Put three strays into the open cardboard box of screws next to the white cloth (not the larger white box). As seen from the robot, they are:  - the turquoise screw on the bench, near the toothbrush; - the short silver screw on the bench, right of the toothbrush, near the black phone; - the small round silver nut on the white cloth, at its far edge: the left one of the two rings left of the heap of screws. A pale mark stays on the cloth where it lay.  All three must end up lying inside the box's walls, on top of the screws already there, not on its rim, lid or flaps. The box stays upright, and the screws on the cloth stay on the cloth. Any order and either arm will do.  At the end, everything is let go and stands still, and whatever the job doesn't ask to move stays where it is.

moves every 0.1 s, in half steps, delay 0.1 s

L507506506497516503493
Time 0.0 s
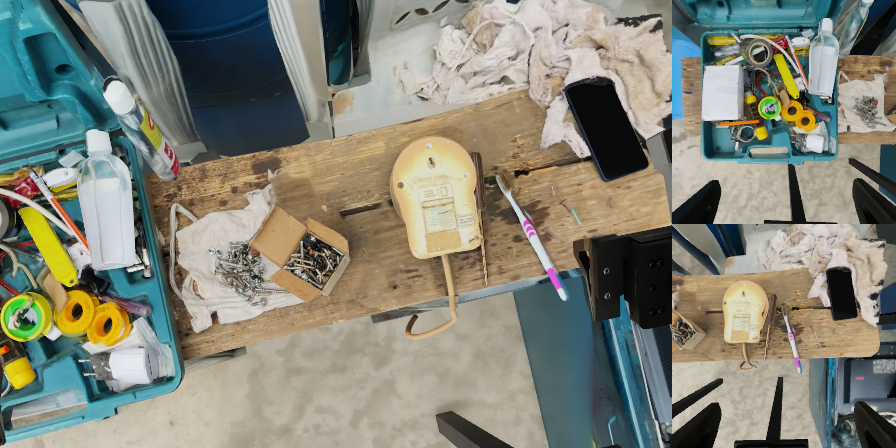C579 R569632273493590542598499520094 L419631241489588545597501523094

L513512513496532509493
L525524526493546513489
L537534539493554513492
L545538549495558513488
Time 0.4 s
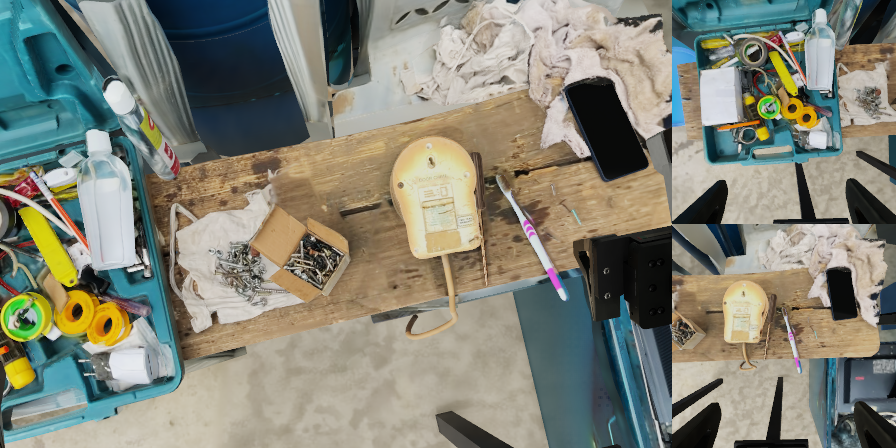C579 R569632273493590542598499520094 L421634242492590543600506508081

L544536551497558516492
L544532553499558516489
L543532555499560516492
L541534554499558516489
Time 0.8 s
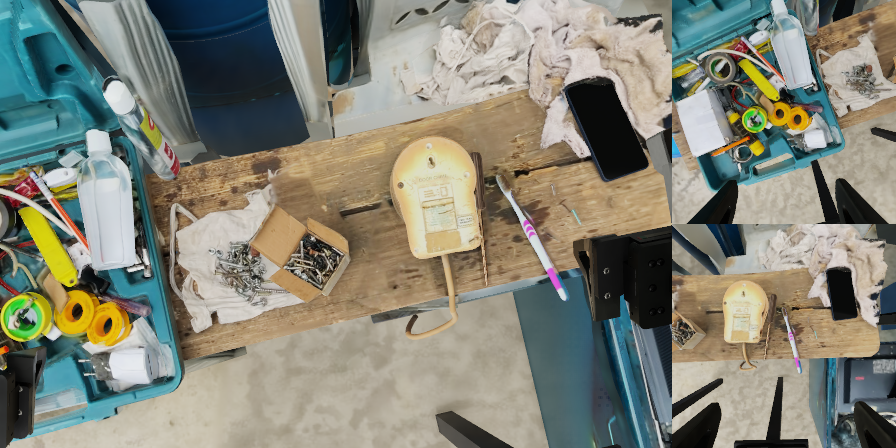C579 R569632273493590542598499520094 L428641249497592540597512480066

L542536552497558514492
L542534550497558514489
L542534550497560514492
L545536549497560514488
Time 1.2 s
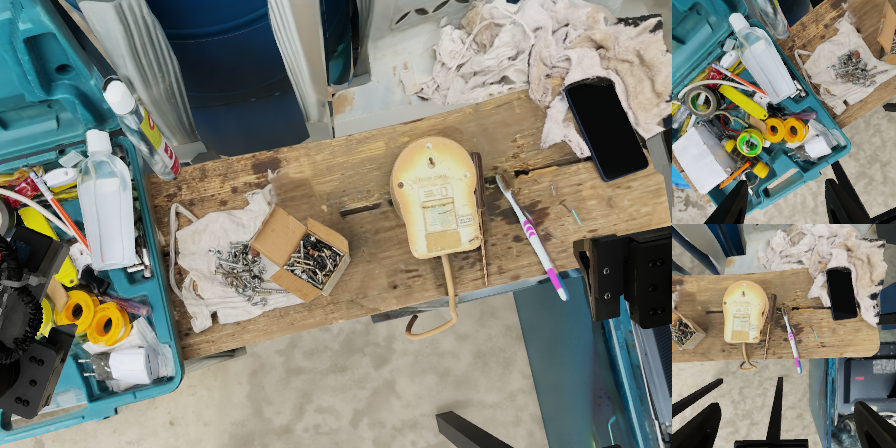C579 R569632273493590542598499520094 L433646255501593537589516457053

L547536547497560514492
L547536547499560514489
L545536547499560514492
L543536546497560514488
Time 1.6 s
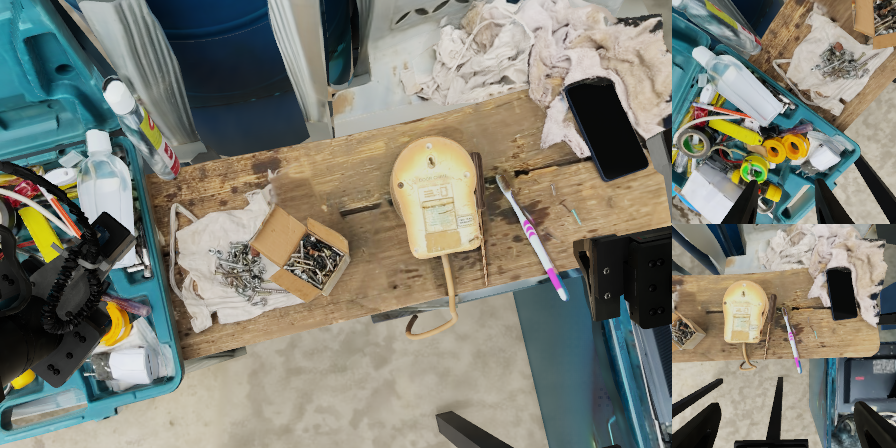C579 R569632273493590542598499520094 L441654263505595532570519431036

L543536546497560514492
L543534548497560514500
L542528550501560515500
L540526550501560515500
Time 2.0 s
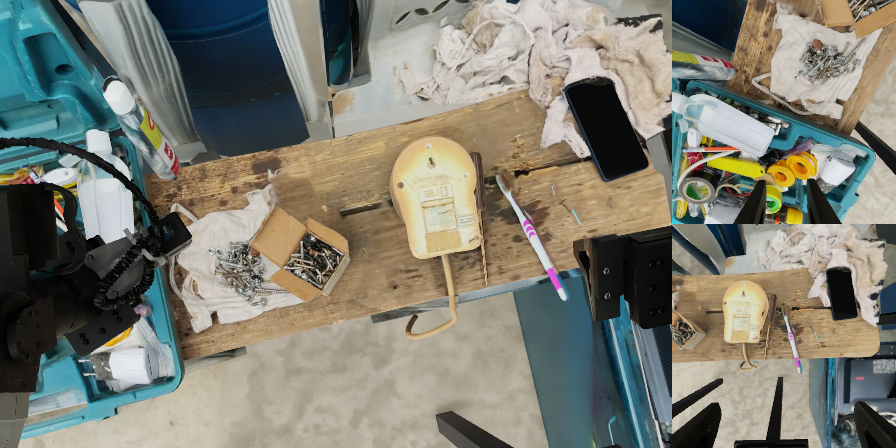C579 R569632273493590542598499520094 L446661267507597525550518415029

L537530545501560515500
L533534544501560515500
L532538542499558516500
L530540541499560516500
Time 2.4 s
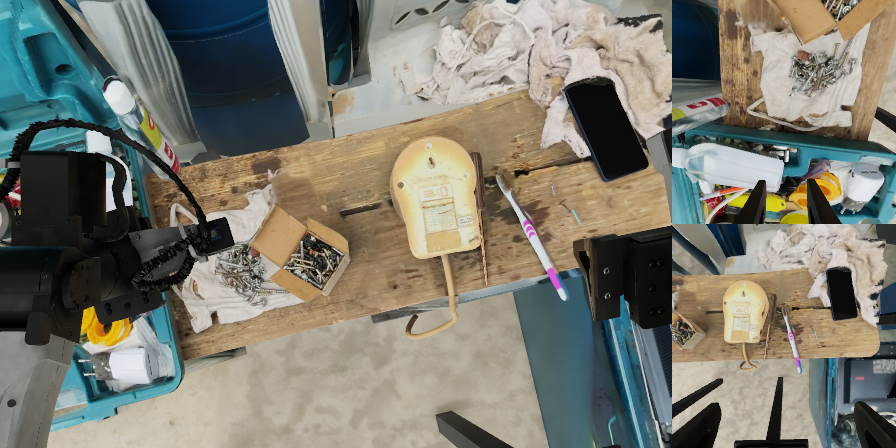C579 R569632273493590542598499520094 L453670274508598519521517404029

L530542539499560516500
L525546534499560516500
L524548532499560516500
L520552529496560518500
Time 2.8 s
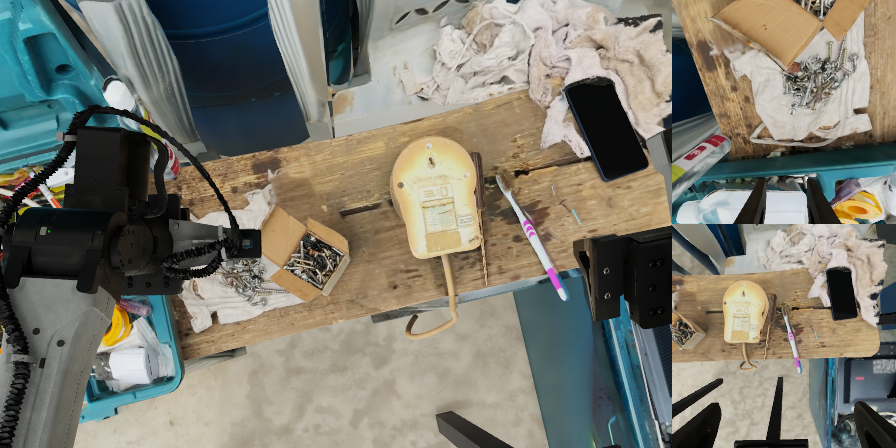C579 R569632273493590542598499520094 L457678278507599514493514401029

L517552526496560518500
L510534519499544514500
L505532513499540512500
L504530509497538512500
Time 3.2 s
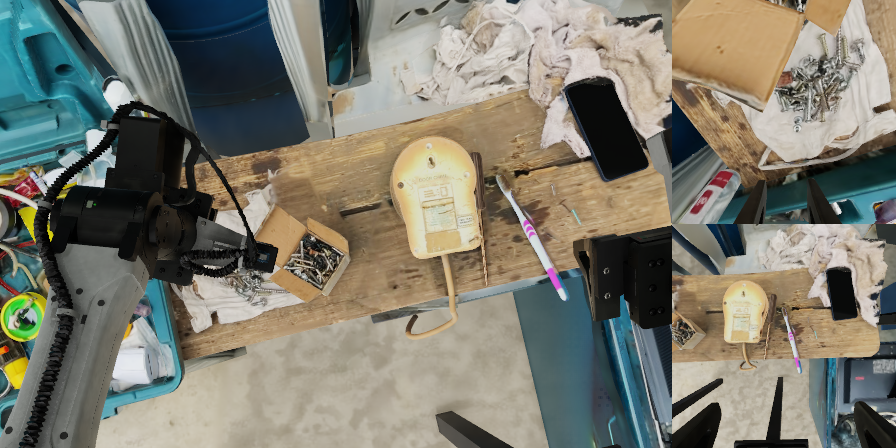C579 R569632273493590542598499520094 L459685281505599511472512405029

L503538507495538511500
L504536501494532509500
L502530498494530509500
L501528496494530509500
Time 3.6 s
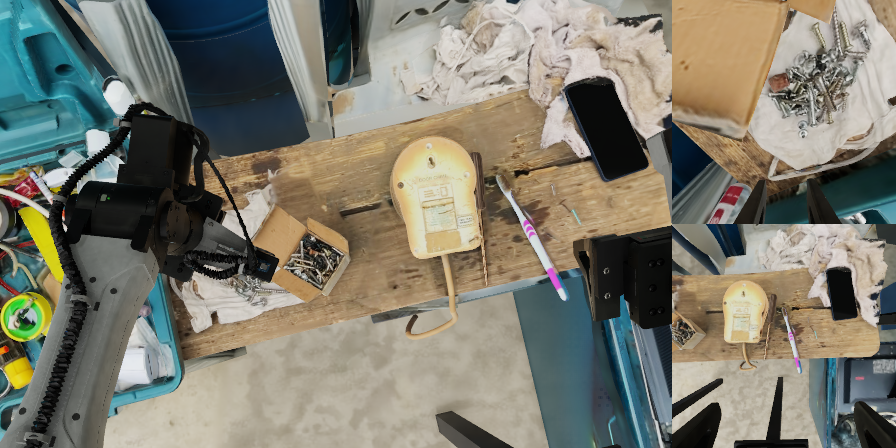C579 R569632273493590542598499520094 L460689283503599511458512410029

L502532492492530510500
L502536492490530510500
L500530490490522510500
L500528490490516508500
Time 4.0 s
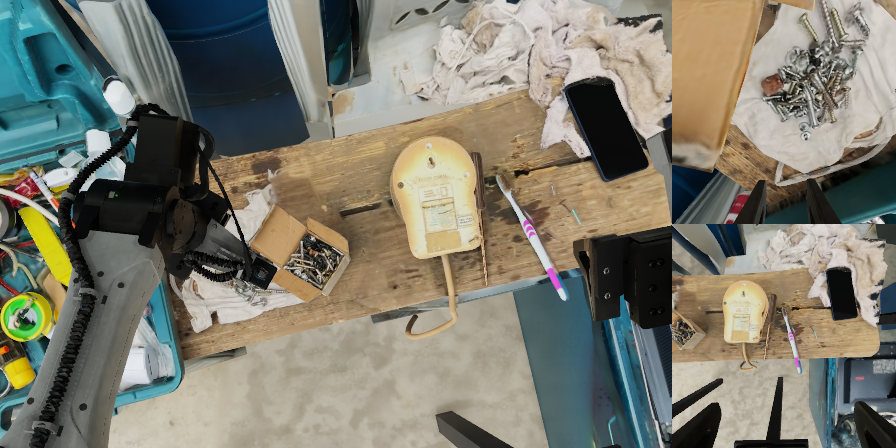C579 R569632273493590542598499520094 L460692284502599511448510415029

L500526490492512507500
L500524490493508505500
L501522488493506505500
L501522486491506504500
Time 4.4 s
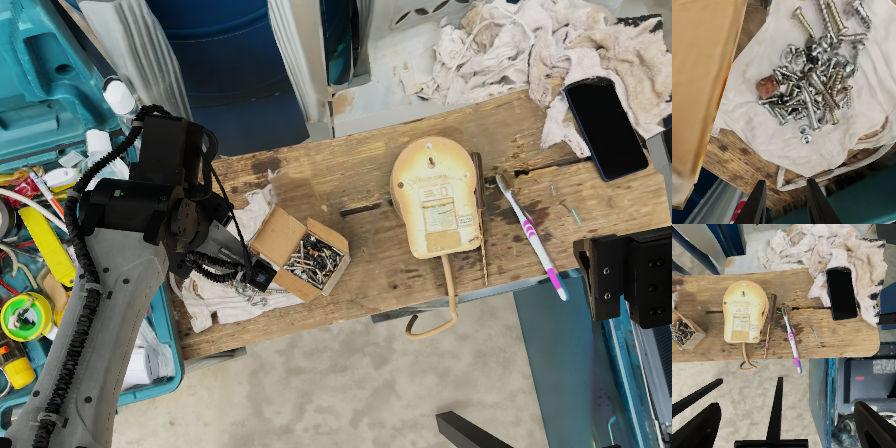C579 R569632273493590542598499520094 L460693284501599511445510417029

L501520486491506504500
L501518484491506504500
L501518484491506504500
L501518484491506504500
L500518484491506504500
L500518484491506504500
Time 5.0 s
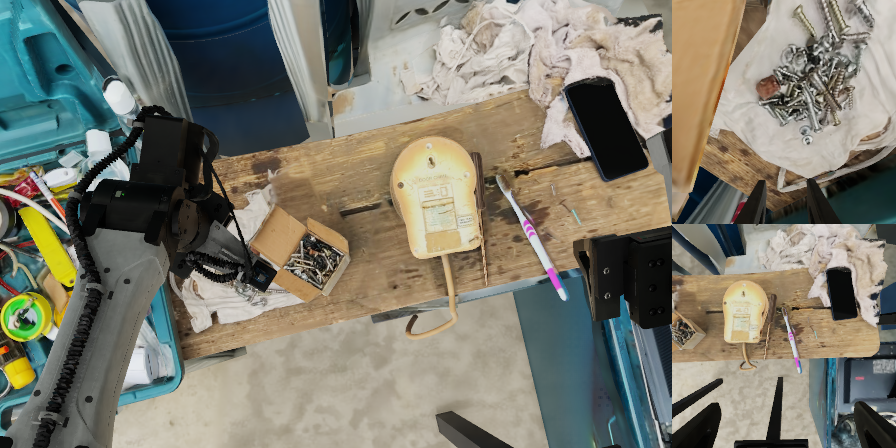C579 R569632273493590542598499520094 L460694284501599511444510418029

L499516485491504502500
L501514488491504502500
L501514488491504502500
L501514488491504502500
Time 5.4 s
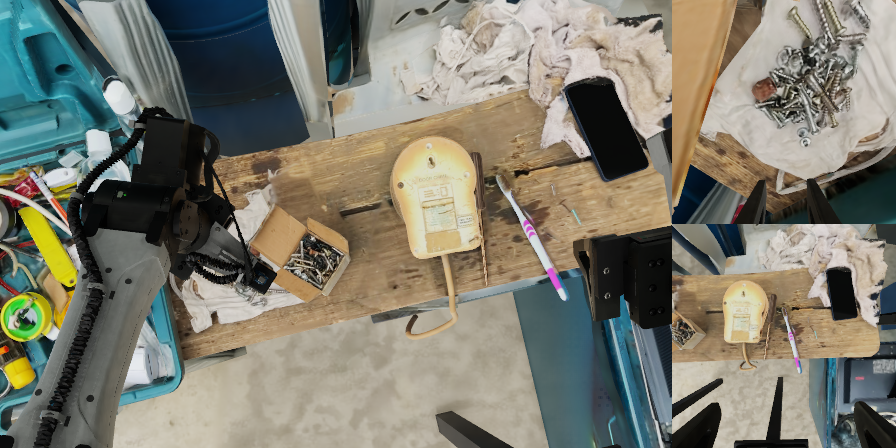C579 R569632273493590542598499520094 L460694284501599510444509418029

L501512488493502503500
L501510488493502503500
L501510488493502503500
L501510488493502503500
L501508488493502503500
L501510488493502503500
L498508489493502503500
L498508489494502501500
L498508489494502501500
L498508489494502501500
L498508489494502501500
L498508489494502501500
L498508489494502501500
L498506489494500501500
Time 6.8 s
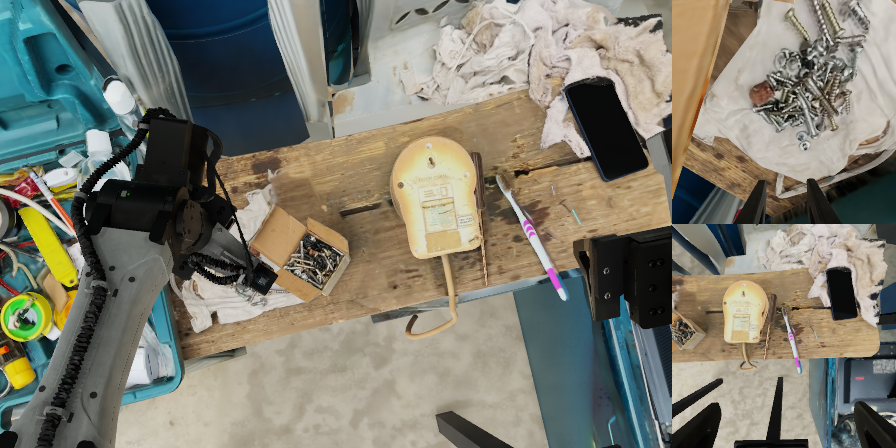C579 R569632273493590542598499520094 L460695284500600510443508418029

L498504489
L498502491
L498500491
L498500491
L498500491
L498500491
L497504487
L497508485493500503500
L496512481491500502500
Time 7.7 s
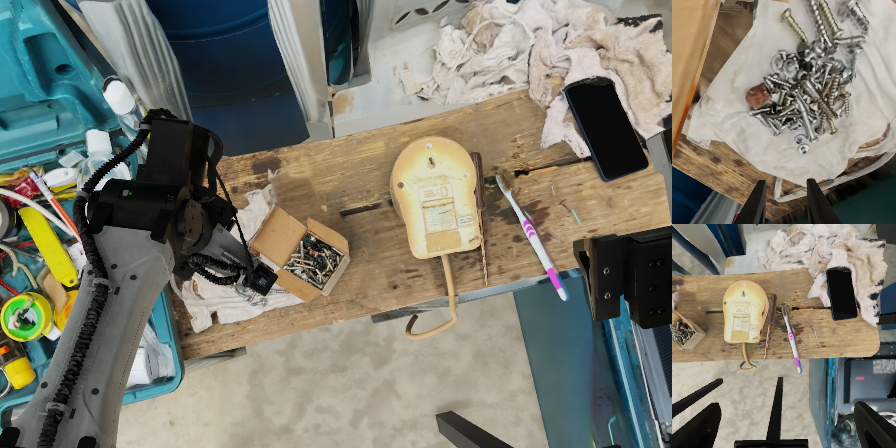C579 R569632273493590542598499520094 L460696283500600508443507418029

L496512483491500502500
L496514481489500502500
L496516479489500502500
L496518479489500502500
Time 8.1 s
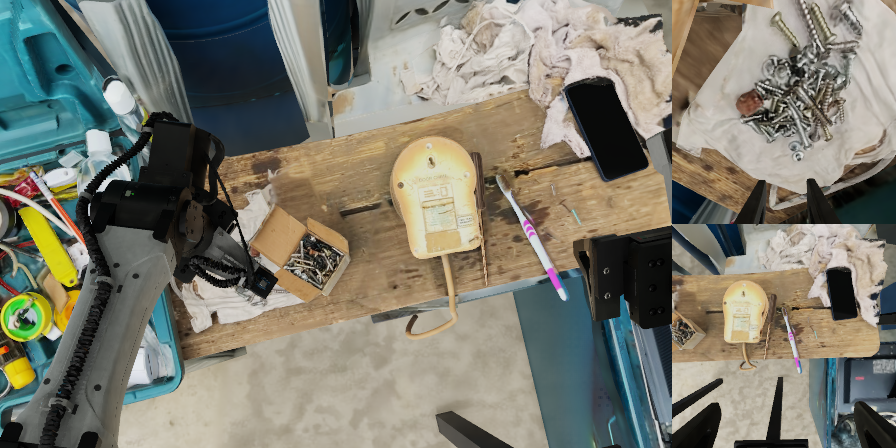C579 R569632273493590542598499520094 L460698282500600507442505418029

L496518479489500502500
L495514485491500502500
L497514485491500502500
L497516485491500502500
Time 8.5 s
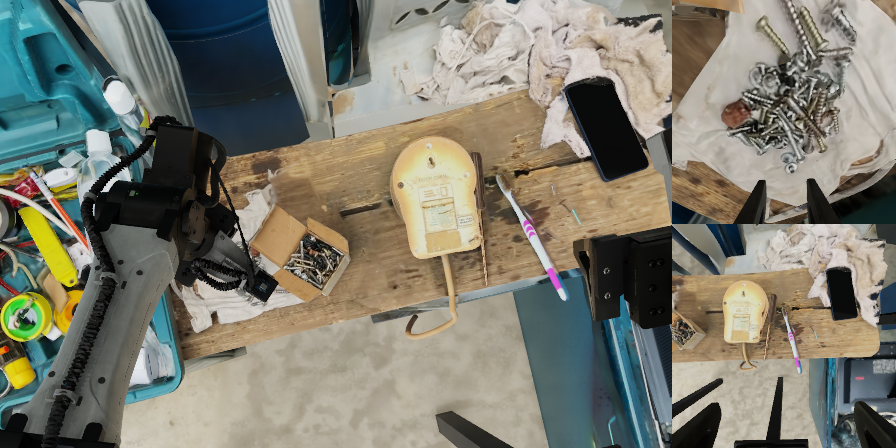C579 R569632273493590542598499520094 L460700281499600504442503418029

L497512487492500500500
L497516485491500502500
L497516485491500502500
L497512487492500500500
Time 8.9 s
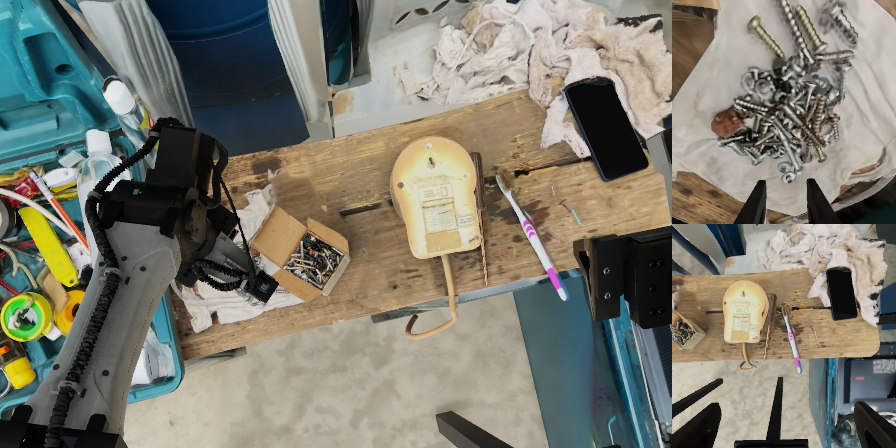C579 R569632273493590542598499520094 L460702280499600502442501418029

L497514487491500502500
L497516487491500502500
L497514487491498502500
L500500500500500500500
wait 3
L500500500500500500495
L500500500500500500495
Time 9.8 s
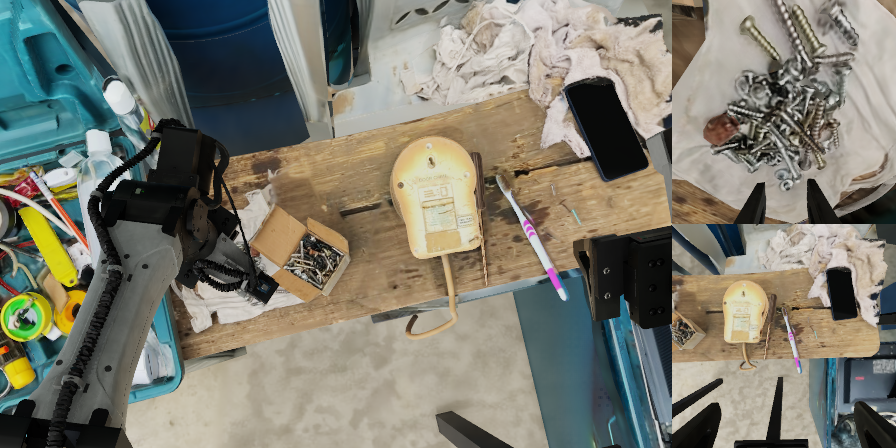C579 R569632273493590542598499520094 L460703280499600501442500418027

L500500500500500500495
L500500502500500500495
L500500502500500500495
L500500502500500500495
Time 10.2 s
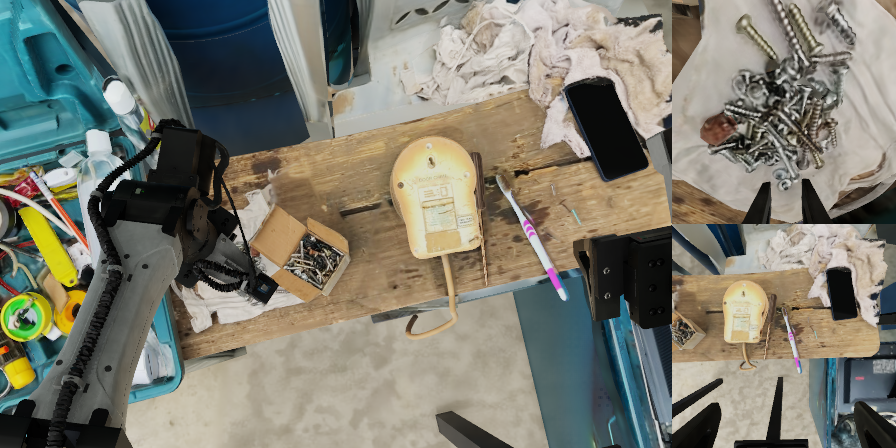C579 R569632273493590542598499520094 L460703280499600501442500418020

L500500502500500500495
L500500502500500500495
L500500502500500500495
L500500502500500500495
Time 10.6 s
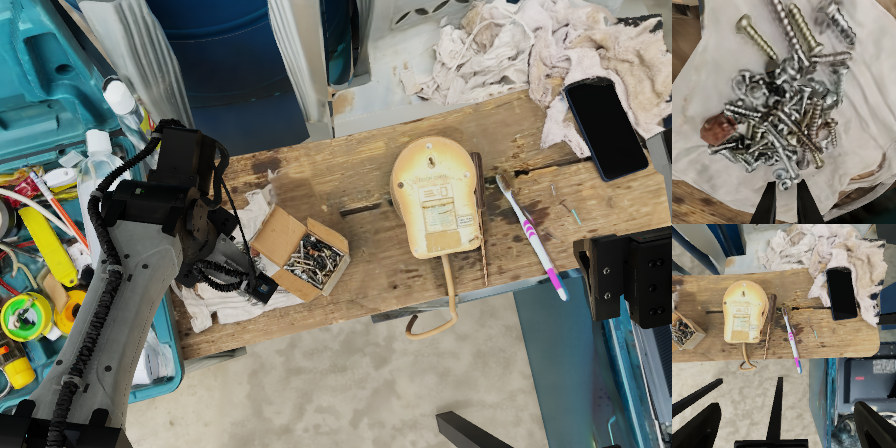C579 R569632273493590542598499520094 L460703280499600501442500418014

L500500502500500500495
L500500502500500500495
L500500502500500500495
L500500502500500500495
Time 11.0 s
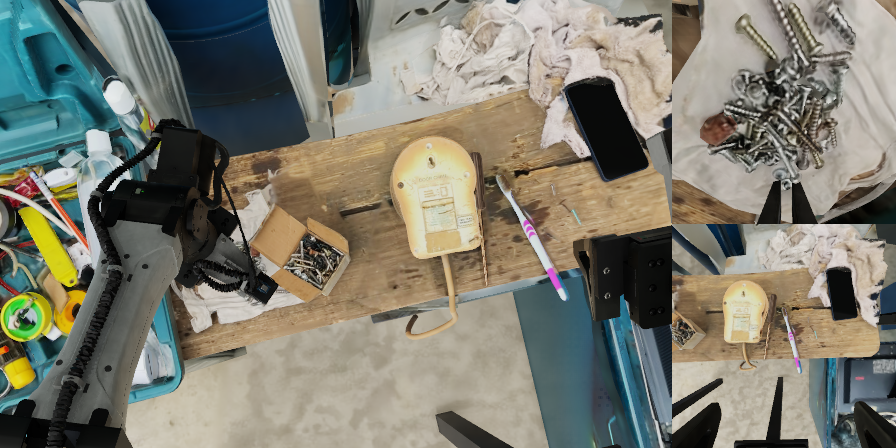C579 R569632273493590542598499520094 L460703280499600501442500418008

L500500502500500500495
L500500502500500500508
hold
hold
hold
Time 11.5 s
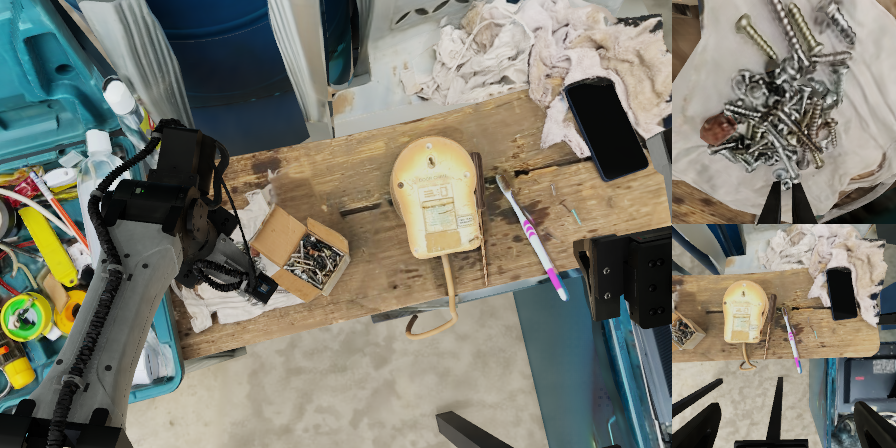C579 R569632273493590542598499520094 L460703280498600500442499418008

L500478502506500499500
L500456502511500498500
L502412502519500496500
L502368502529500496500
L514330501538500494500
L513358495530500494500
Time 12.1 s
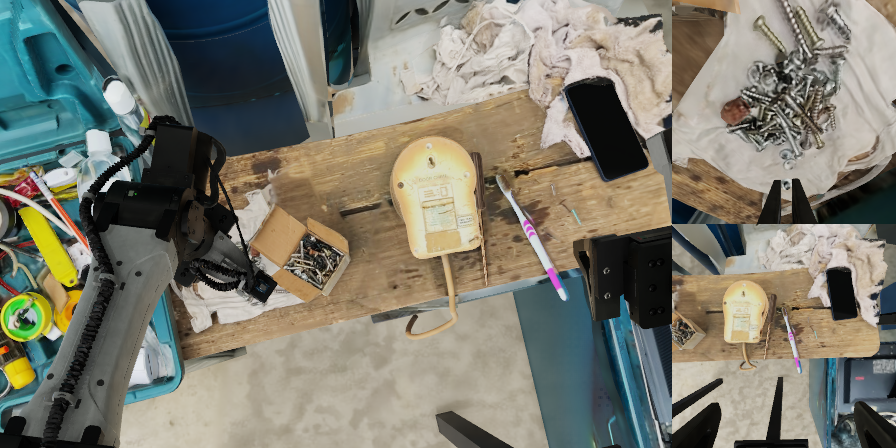C579 R569632273493590542598499520094 L460693282500600510442508419008

L521368488526498493500
L549404484518498494500
L573414483516498491500
L585414486517496489500
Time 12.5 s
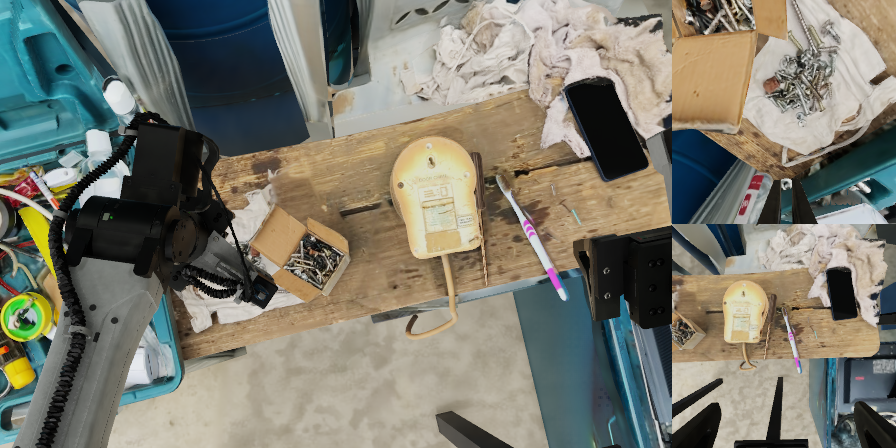C579 R569632273493590542598499520094 L465682281501598517440515421008

L587426486513494488500
L585438486510490490500
L587448484506490489500
L583478484499490494500
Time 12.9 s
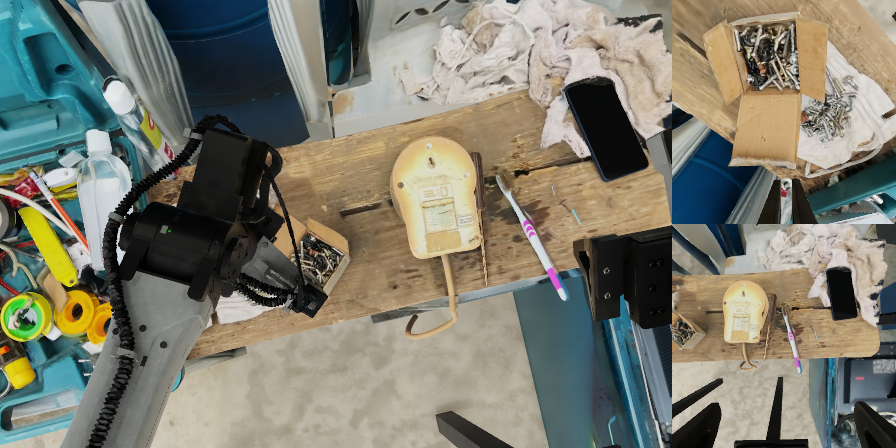C579 R569632273493590542598499520094 L478677280504598520439518423008

L572504487493488496500
L560530489488488499500
L539526488490488500500
L523520491492490500500
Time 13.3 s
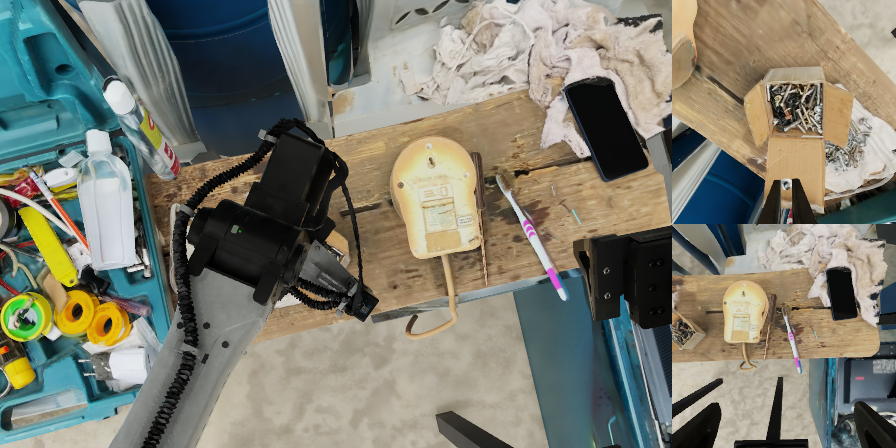C579 R569632273493590542598499520094 L491682278505599515439514422008

L511510496494490501500
L507512497494490501500
L507514495493492503500
L506508493494494501500
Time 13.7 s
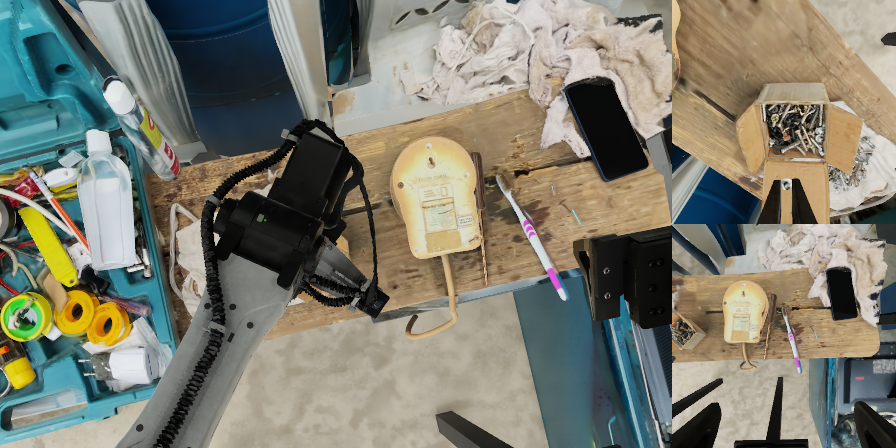C579 R569632273493590542598499520094 L492685278503599511440511420008

L507502495496494501500
L505500495498494502500
L505500495498494502500
L504502493496494501500
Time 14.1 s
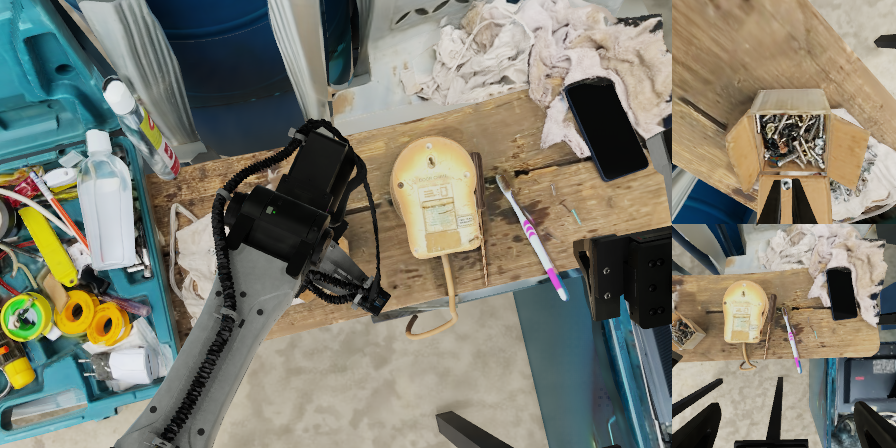C579 R569632273493590542598499520094 L493689278502600508441507420008

L503500495496494501500
L503494495
L503488495
L503484495
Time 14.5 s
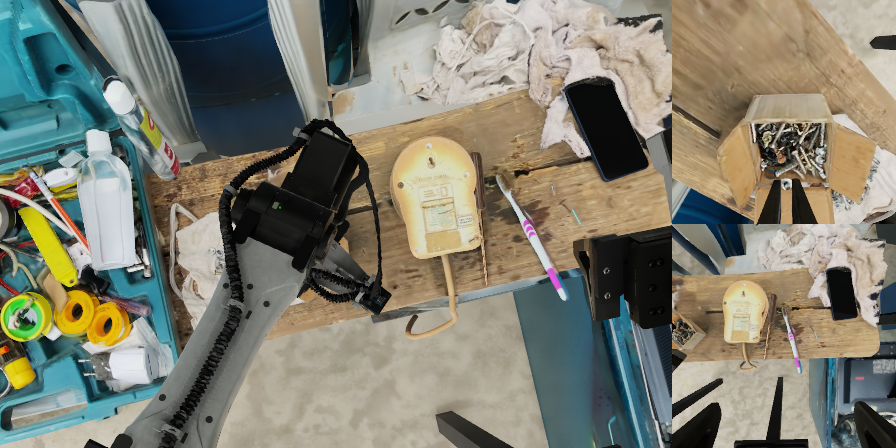C579 R569632273493590542598499520094 L493691278501600506441505420008

L503482495
L503484495
L503484495
L503484495
L503484495
L503484495
L503484495
L503486495
L501488496
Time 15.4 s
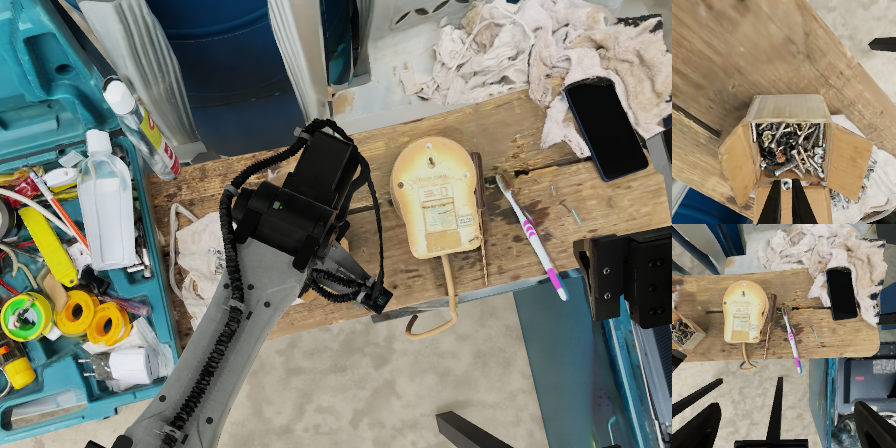C579 R569632273493590542598499520094 L493691278501600505442505419008

L500488498
L500488498
L500488498
L500488498
L500488498
L500488498
L500488498
L500488498
L500488498
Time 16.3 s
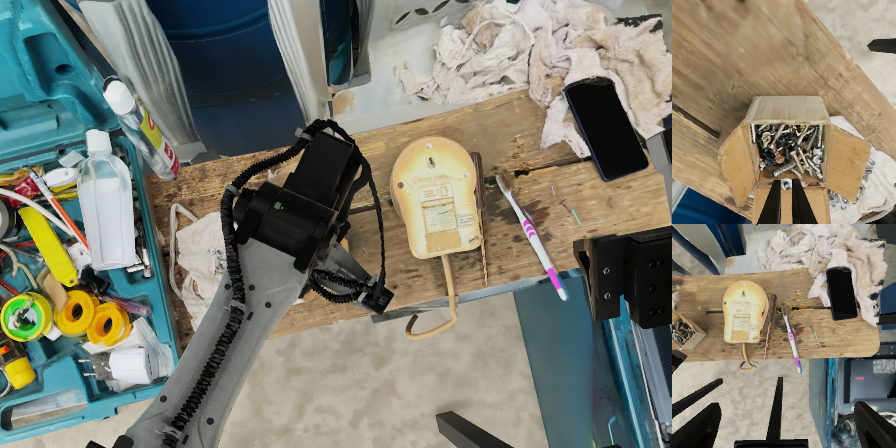C579 R569632273493590542598499520094 L493691277501600505442504418008

L500488500
L500488500
L500490500
L502488500
L502488502
L504500501
L508512502500500500500
L508524502
L507536504498500502500
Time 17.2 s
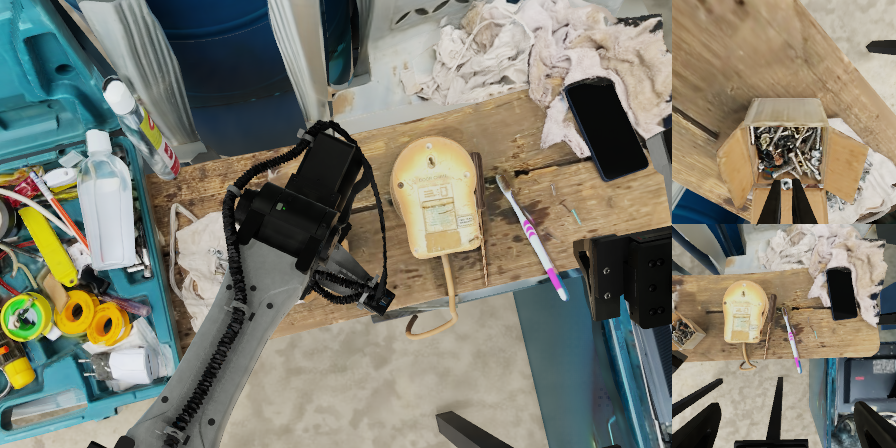C579 R569632273493590542598499520094 L494691277500600505443504418008

L505542505496500501500
L503548505493500503500
L503546507493500503500
L502538509
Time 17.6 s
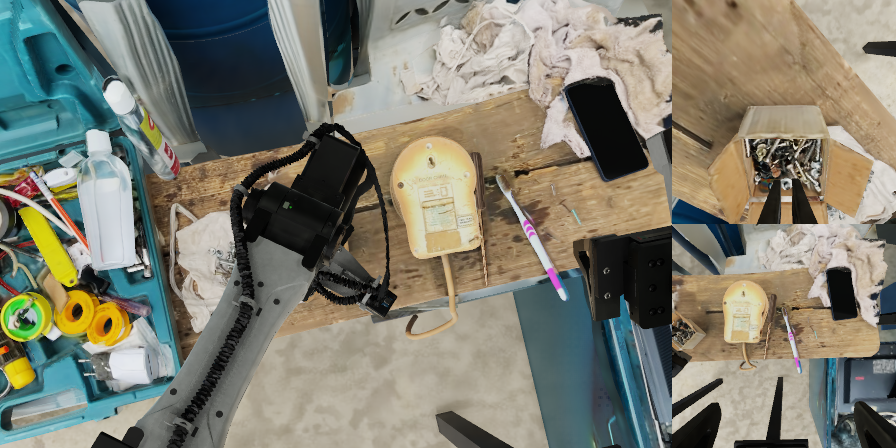C579 R569632273493590542598499520094 L494694276499600502443501418008

L504526509498500502514
L504516511500500500509
L504516509
L503516505
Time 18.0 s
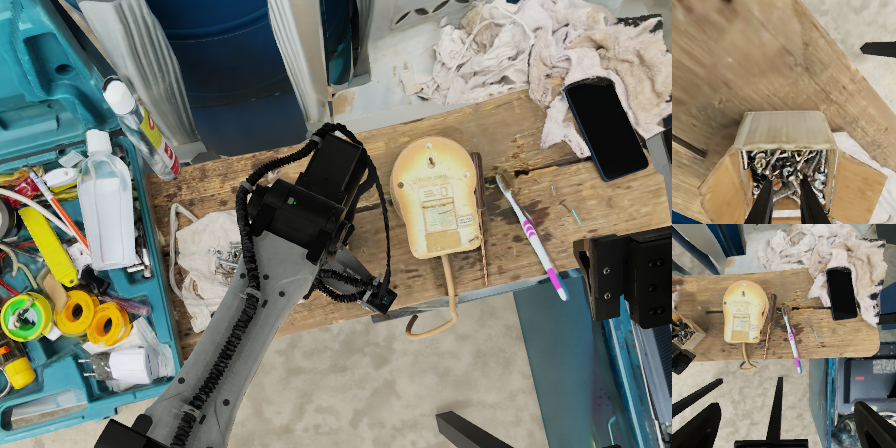C579 R569632273493590542598499520094 L494696277499600501443500418018

L501518504
L501518504
L501518504
L501502504502500498500
L501486504507500497500
L499458504511500494500
L495428503518500492500
R508518510495498497486 L482406496521486488500
R516536520489494495486 L468392489522470484500
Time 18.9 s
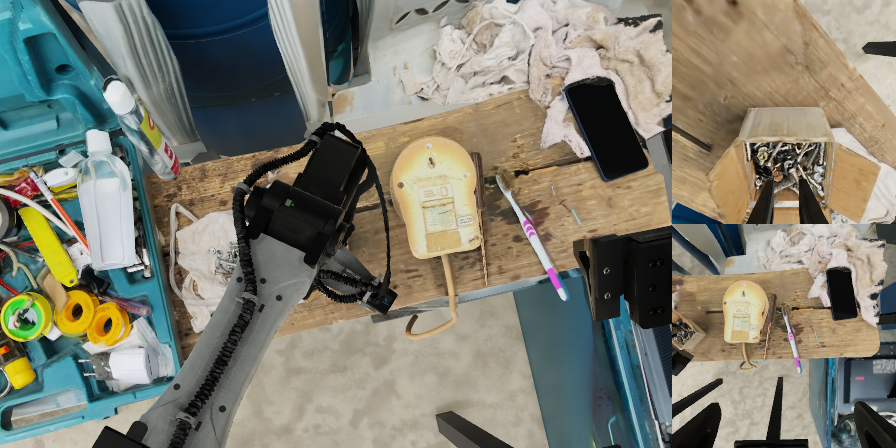C579 R569632273493590542598499520091 L494692276500600503443503418017

R526560532485492493479 L456412484516464485500
R534578542483492492486 L448438484509460486500
R535582547485490493493 L446460484505462487500
R525552536495492495500 L464476486503472488500
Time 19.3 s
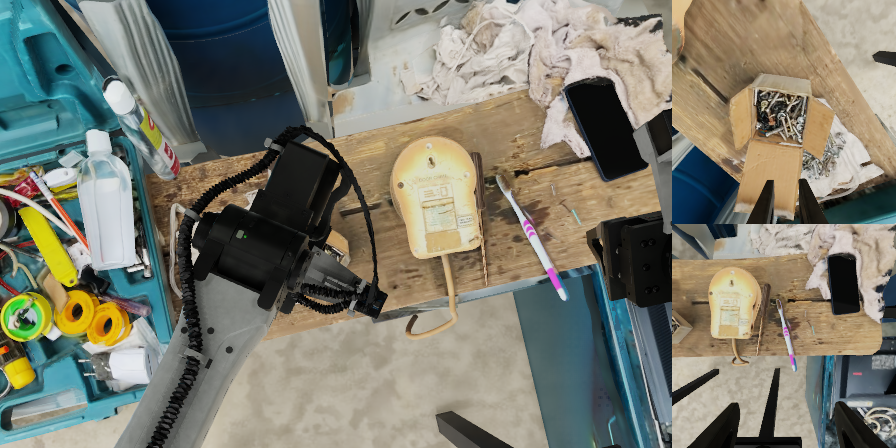C579 R572641277495594534598498522067 L488679274503599511457512411017

R525550536497492495485 L469474485503474488508
R526556539495492495485 L467470482503472486508
R531574544491492496492 L454468476503468484500
R533588546487490495486 L448464474504466482509
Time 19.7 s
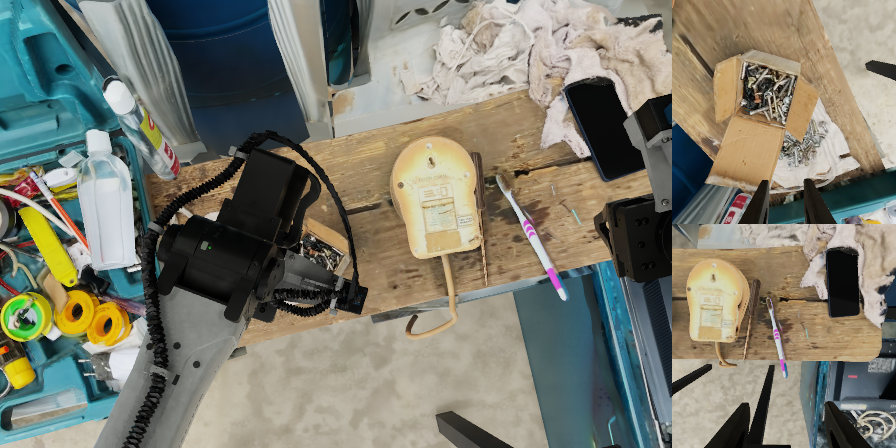C579 R576651282496596529597497525053 L480677270503599511471511405025

R531588544489490494486 L450464475506466483509
R532584542491490494493 L456466476506466483500
R533584538492490492485 L457470474506466483509
R533588536490492492485 L457470474506466481509
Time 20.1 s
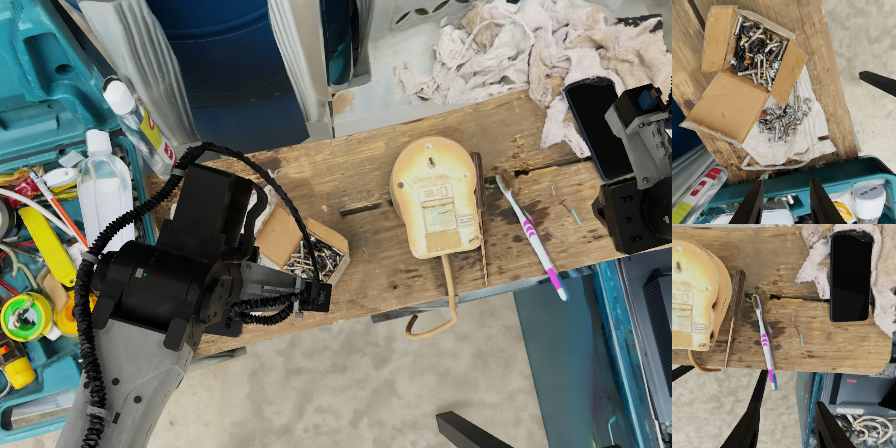C579 R580663288496597522596497529036 L472673267504599512487513402035

R532592534490492492492 L456470476506466481500
R529594527488492491500 L456470476508466481509
R528596521488492491500 L458470476510466482509
R525592516488492491500 L462474475510468484500
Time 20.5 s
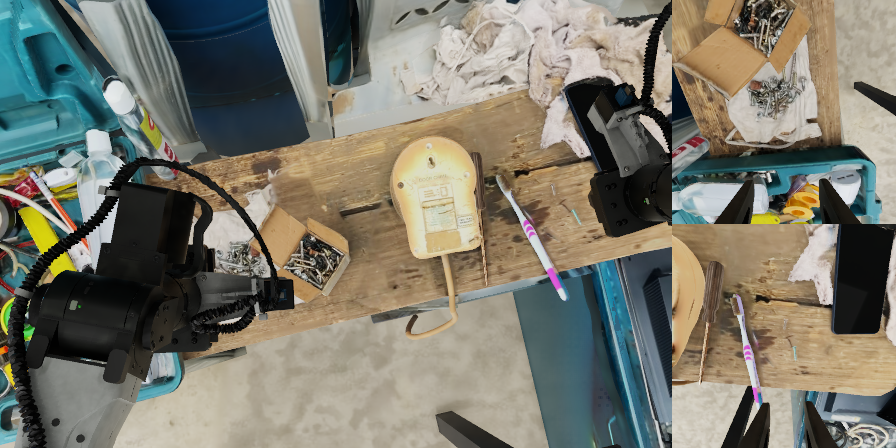C579 R583676293497599516594497533025 L463670263505599514505514401048

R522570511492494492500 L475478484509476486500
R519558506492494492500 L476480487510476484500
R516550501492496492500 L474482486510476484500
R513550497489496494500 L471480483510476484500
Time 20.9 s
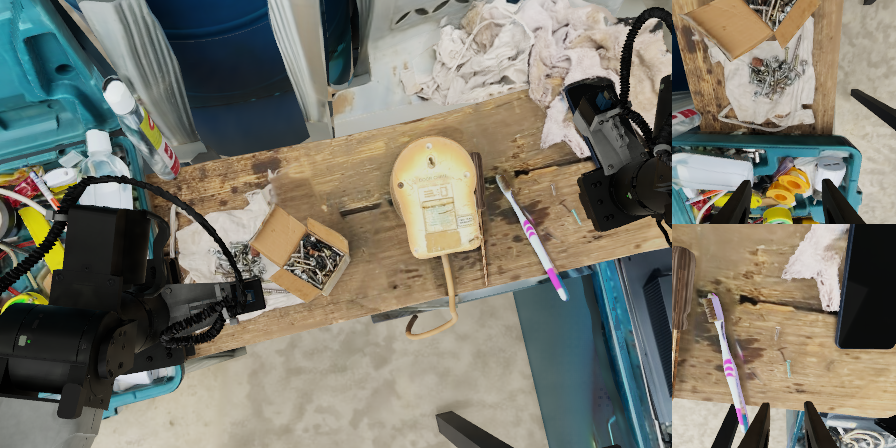C579 R584686295500599513593496536025 L457667259506598517519515403050

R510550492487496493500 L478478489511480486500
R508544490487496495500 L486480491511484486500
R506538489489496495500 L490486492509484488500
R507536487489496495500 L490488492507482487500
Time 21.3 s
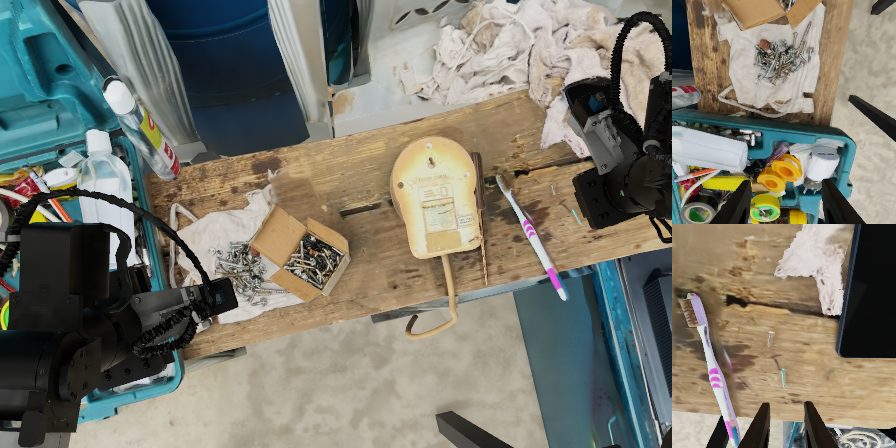C579 R585691296501599510593495537025 L452665257506598520530517406050

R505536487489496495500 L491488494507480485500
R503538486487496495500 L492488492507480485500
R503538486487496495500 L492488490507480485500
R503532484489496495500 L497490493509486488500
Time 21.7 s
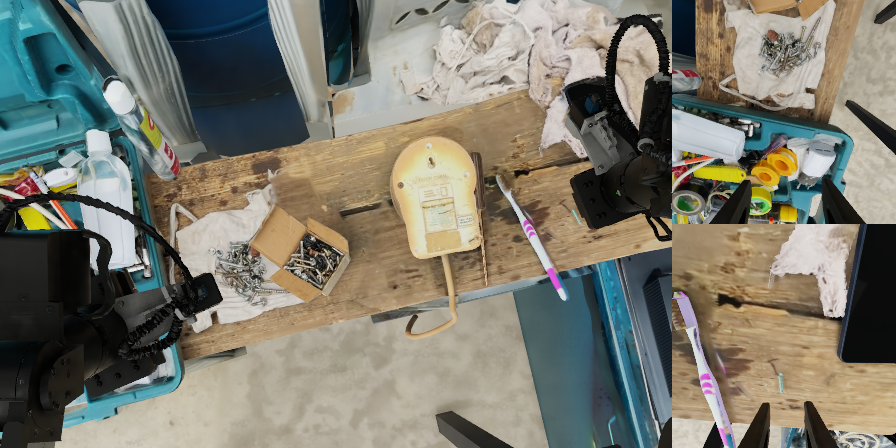C579 R586693296502600509593494537025 L450664256507598521539517409050

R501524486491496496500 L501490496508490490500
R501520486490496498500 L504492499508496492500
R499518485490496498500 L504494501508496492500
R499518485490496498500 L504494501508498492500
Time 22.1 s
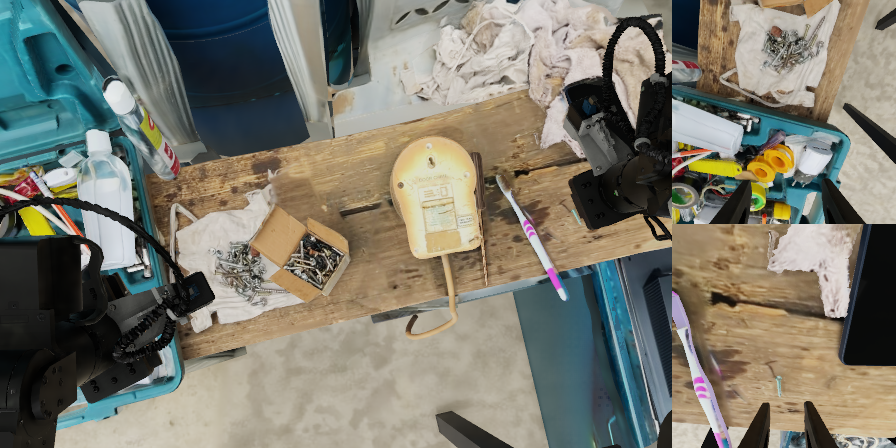C579 R586695296503600508592494538025 L449664255507597521543516411050

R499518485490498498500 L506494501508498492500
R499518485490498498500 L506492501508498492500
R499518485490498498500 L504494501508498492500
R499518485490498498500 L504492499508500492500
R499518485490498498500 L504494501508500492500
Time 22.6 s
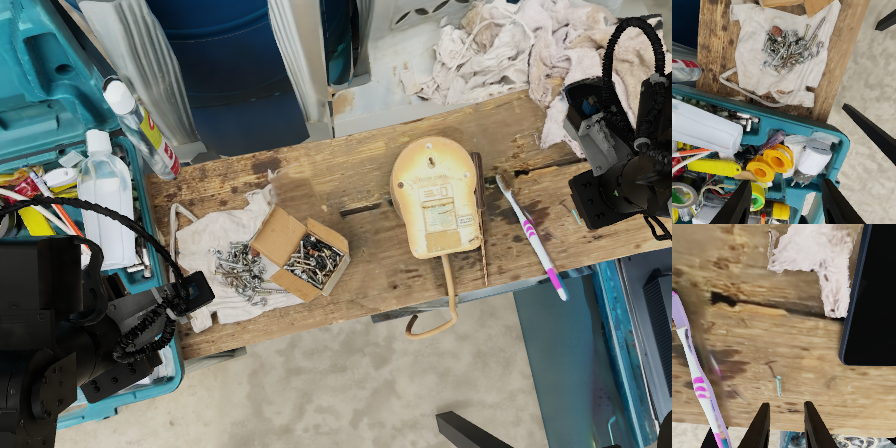C579 R586695296503600508592494538025 L449664255507598521543516411050

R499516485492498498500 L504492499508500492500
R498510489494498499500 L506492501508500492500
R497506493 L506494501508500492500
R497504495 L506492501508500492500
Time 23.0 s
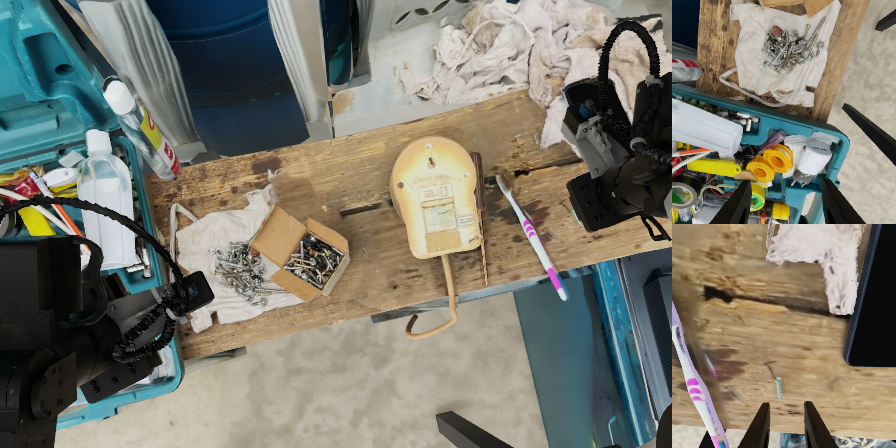C579 R587696296504600506592494538025 L449664255507597521543516411050

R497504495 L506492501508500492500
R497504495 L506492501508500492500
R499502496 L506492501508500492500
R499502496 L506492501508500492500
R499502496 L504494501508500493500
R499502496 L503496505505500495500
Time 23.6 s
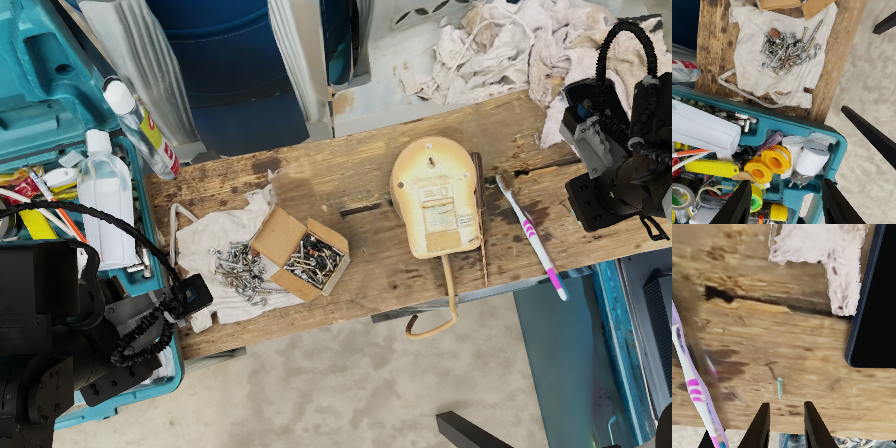C579 R586697296504600505592494539025 L449663254509597522544516412050

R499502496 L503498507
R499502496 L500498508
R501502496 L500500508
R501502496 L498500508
